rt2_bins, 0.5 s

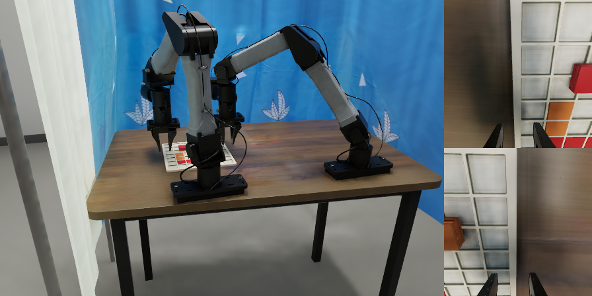R 251 104 40, -2 -2 -100, -4 -100 2, 31. L 259 316 37, -2 0 -100, -5 -100 0, 30. Camera -798 414 482, 89 -24 -39, -27 -96 0

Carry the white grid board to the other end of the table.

0 126 130 113 128 128 126 172 127 128 114 128 128 128 171
